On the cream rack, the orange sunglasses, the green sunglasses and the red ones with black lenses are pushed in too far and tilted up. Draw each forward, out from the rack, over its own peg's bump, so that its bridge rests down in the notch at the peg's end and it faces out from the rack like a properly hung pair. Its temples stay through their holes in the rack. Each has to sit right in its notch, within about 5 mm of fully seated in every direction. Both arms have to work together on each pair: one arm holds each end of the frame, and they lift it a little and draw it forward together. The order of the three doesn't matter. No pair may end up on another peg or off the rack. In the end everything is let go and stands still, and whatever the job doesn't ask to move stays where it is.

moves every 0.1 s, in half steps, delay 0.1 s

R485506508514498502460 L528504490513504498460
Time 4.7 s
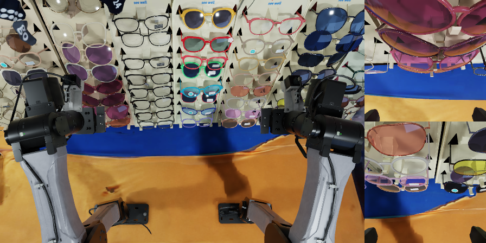C570 R570652307498589546600501502092 L433654307499589545600499504092

R470510519526496504460 L555510480525508496460
R469506520530496505460 L558504477531508495460
R459488528543494506460 L566482486542506495460
R455484535550494507460 L569478500548506494460
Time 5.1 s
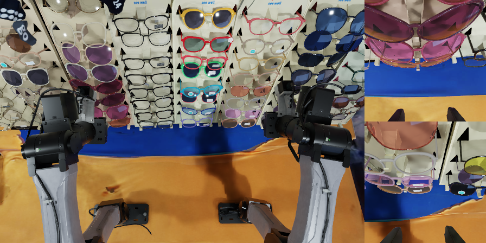C570 R567657307497586550600501504034 L440659302503587549600498498033

R454486534547494507476 L568488507541506493476
R453482535549494508495 L567488512542502492495
R453478538552496511500 L566484519546498490500
R455480535547496510500 L563484519545498492500
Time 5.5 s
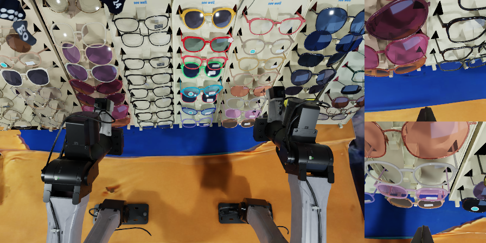C570 R561661309493577564600502507000 L454662299510578562599496489000

R457476534550496510500 L564478525549496490500
R455472535554498508500 L564474533550494488500
R459474531551498508500 L561474533549494487500
R462468531554500508500 L562470539550494486500
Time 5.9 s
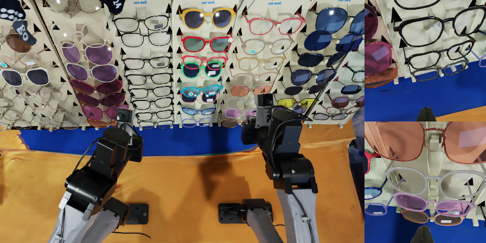C570 R553665311487565575599505513000 L467666299517568572598497480000

R464464532556502509500 L563466543553492483500
R466464529553502510500 L558462540551492481500
R465462528556500509500 L561458543553496480500
R465456528560502511500 L564454549557496478500
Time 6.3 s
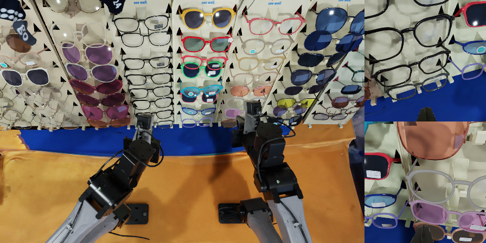C570 R546668312483550585598505517000 L479669302522555581597499475000

R470456522554502511500 L555456543550496480500
R473448521554502511500 L555454543548500482500
R480442520555502514500 L547450544547500483500
R478446515552502514500 L544454541544502483500
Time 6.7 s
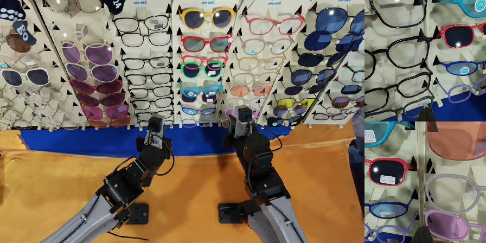C570 R540671314480535592598503520000 L488670307526538589596498473000

R484446512546502511500 L536452532540504485500
R486440509539502510500 L529448528535502485500
R489444509533504511500 L524450524529502488500
R491454508526504507500 L520458523522500490500
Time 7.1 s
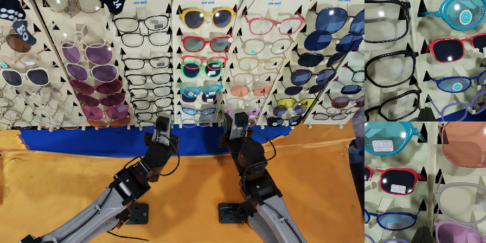C570 R537670316478521595598503522000 L493670312529526592596498471000

R492468506522502506500 L517466520518500492500
R493470505519502506500 L514472518517500493500
R493476505517502505500 L514474518515500495500
R492476503516502503500 L515476516515500495500
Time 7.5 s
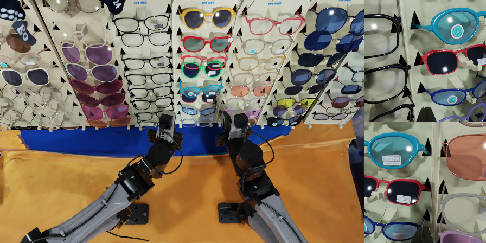C570 R535668316478514596598504522000 L496669314530521593595497470000

R495476503514502505500 L511476512512500495500
R499474501513502503500 L506474508511500496500
R500476500511502502500 L502474504510500495500
R500474500511502502500 L502476504510500495500
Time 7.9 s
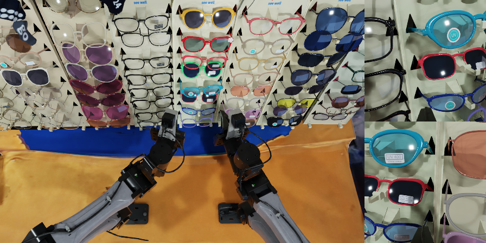C570 R534669317478514597598504522000 L497669315530519593595497470000

R500476500511502502500 L502476504510500495500
R500476500511502502500 L502478504508500497500
R500476500511500502500 L502480504508500497500
R499478499510500504500 L500480503508500497500
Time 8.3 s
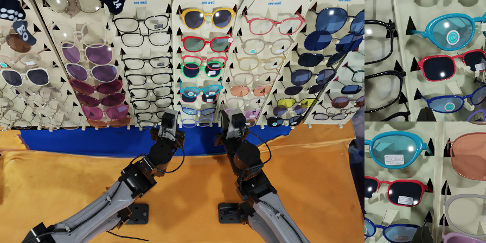C570 R534668317478513597598504521000 L497668316531519593595497469000

R499478499510500504500 L500480503508500497500
R499478499510500504500 L500480503507500498500
R499478499510500504500 L500482503507500498500
R499478499510500504500 L500482503507500498500
R499478499510500504500 L500482503507500498500
R499480499509500502500 L500482503507500498500
R501486499507500501500 L500482503507500498500
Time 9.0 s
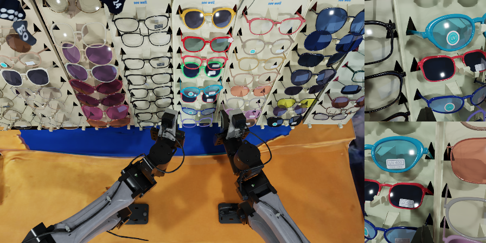C570 R534667317478511597598504522000 L497668316531518593595497469000

R501490499 L500482503507500498500
R501494499 L500484503505500497500
R501494499 L500488503
R501494499 L500490503
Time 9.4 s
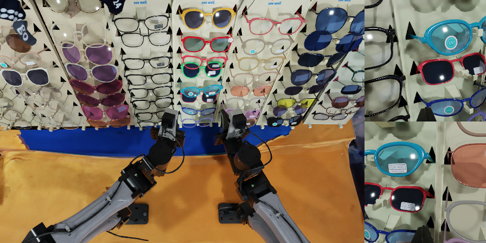C570 R534666317478509597598504522000 L498667316531517594595497469000

R501496499 L499492501
R501496499 L499494501
R501496499 L499494501
R501496499 L499494501
R501496499 L499494501
R501496499 L499494501
R501496499 L499494501
R501496499 L499494501
L499494501
L499494501
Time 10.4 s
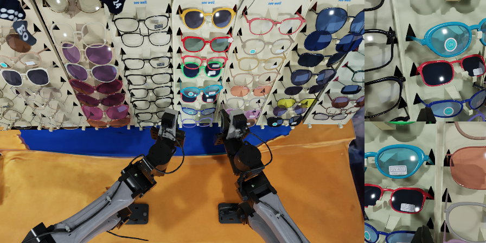C570 R534665317478509597598504522000 L498666316531516594595497469000

L499494501
L500496500
L501496501
L501496501
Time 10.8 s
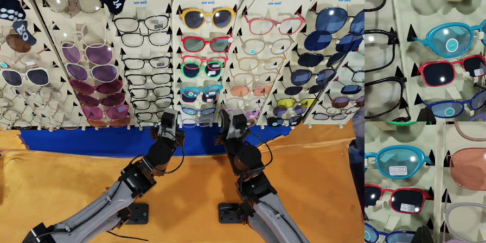C570 R534665317478508597598504522000 L497666316531516594595497469000

hold
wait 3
R503494524499504499500 L499494526503492500500
R506488548497508500500 L495488551503482500500
R507484546499508499500 L496488547503484500500
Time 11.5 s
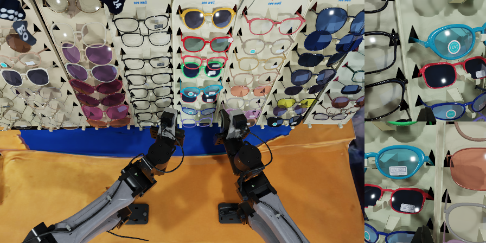C570 R534666317478509597598504521000 L497667318529516594596497471000

R506478553500510500500 L496478550504482498500
R509468550503508503500 L494476546505482497500
R509460548506508502500 L496478544505484497500
R507466546503508503500 L494488537504486498500
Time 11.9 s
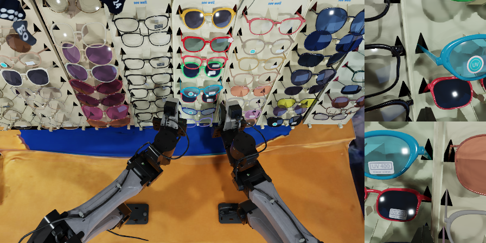C570 R534669324482515597598502518000 L497666325522516596597498478000

R504470541503506503500 L492488533504488498500
R505474539503506503500 L495488533503488500500
R506476535503506503500 L495488530503490500500
R506476532503506503500 L496488526501490499500
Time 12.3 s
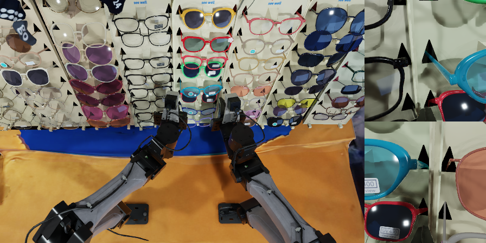C570 R534669329483517597599502516000 L497666330518516597598499482000

R505478528503504503500 L498494520500494500500
R503482527501504501500 L502500515
R501486523 L504506511499498501500
R503484521501502501500 L505504510
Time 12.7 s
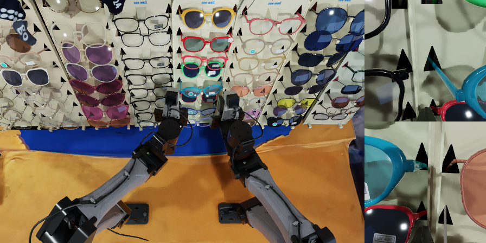C570 R533670331484518597599502516000 L497666333517516597599499483000

R503480518 L503500508
R504476517 L502496507
R504476517 L503494505
R502478515 L503494505
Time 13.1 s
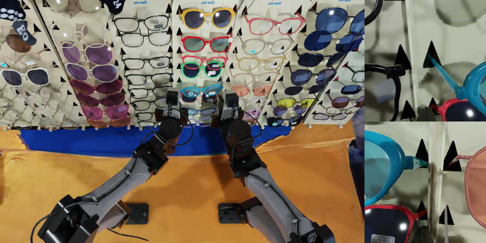C570 R533670331484519597599501516000 L497667333516517597599499484000

R502478515 L503494505
R502478515 L503494505
R502478515 L503494505
R502478515 L502494504
R502482513 L500496503
R503488508
R502496504
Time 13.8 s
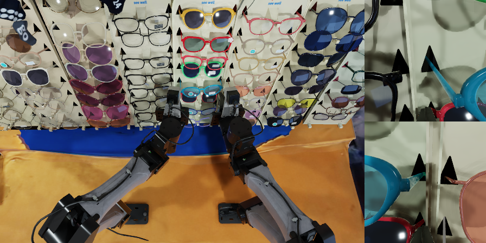C570 R534668333485518597599502515000 L497667334516516597599499484000

hold
hold
hold
hold
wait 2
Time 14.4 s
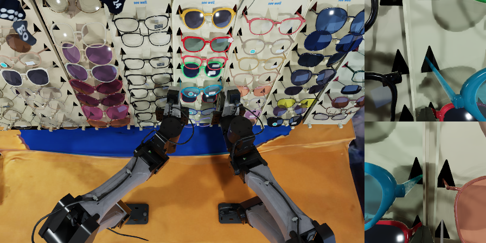C570 R534667333486517597599502514000 L497667334516516597599499484000

hold
R480502496499490501500 L515502498499508499500
R464502492499480504500 L529504494497518497500
R464502492499480504500 L529504494497518497500
R458500490499476504500 L538502491497522497500
R455498487499476504500 L543500487498524496500
R450498487499472504500 L546500485498526496500
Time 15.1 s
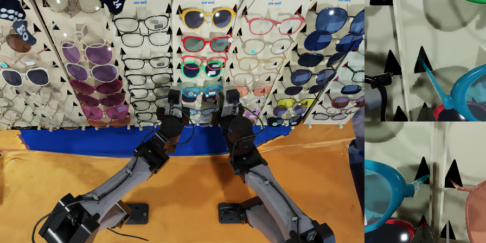C570 R533668333482517597598502518000 L499667334519517597598499481000

R447496485499472504500 L549500484498526496500
R441496482499468504500 L551500484498528496500
R437496481500466506500 L557500481497530495500
R431496479500464506500 L562498478497534495500
R425494476500460506500 L567498476497536495500
R421494475500458506500 L571498475497538495500
R422494476500458506500 L571498475497538495500
R422494476500458506500 L571498475497538495500
R422494476500458506500 L571498475497538495500
R422494476500458506500 L571498475497538495500
R422494476500458506500 L571498475497538495500
R422494476500460506500 L571498475497538495500
R422494476500460506500 L571498475497538495500
R422494476500460506500 L571498475497538495500
R423500472505454507500 L569502470503536497500
R423504469509448505500 L566506465508532499500
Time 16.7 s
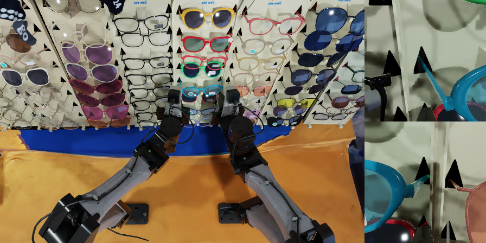C570 R533668333482517597598503518000 L499667334520517597598498480000

R424500468513444506500 L567504463511532499500
R424504465513444506500 L567508461511534499500
R424506462513452503500 L570510458511536502500
R421504459516458503500 L570510458513536501500
